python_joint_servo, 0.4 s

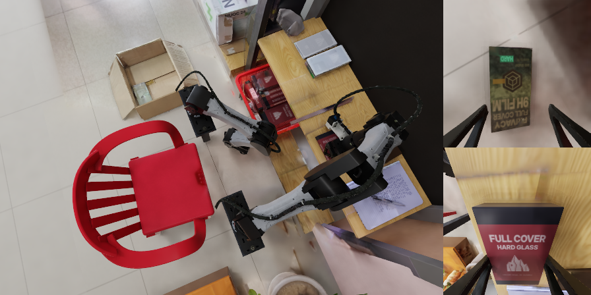R joints 14 135 109 -66 -1 -76, 431 -118 470, -4 0 -100, 100 0 -4, 74. L joints -48 195 63 47 -27 -106, 179 149 67, 40 24 -88, 81 -54 22, 93. Camera -26 -98 1232, 8 19 -98, 93 -37 0
right.servo_j([0.253, 2.356, 1.910, -1.160, -0.011, -1.324])
right.gripper.move(0.074)
left.servo_j([-0.832, 3.396, 1.097, 0.826, -0.475, -1.841])
left.gripper.move(0.093)

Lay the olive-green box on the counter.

right.servo_j([0.247, 2.365, 1.890, -1.117, 0.006, -1.329])
right.gripper.move(0.068)
left.servo_j([-0.825, 3.405, 1.098, 0.830, -0.472, -1.830])
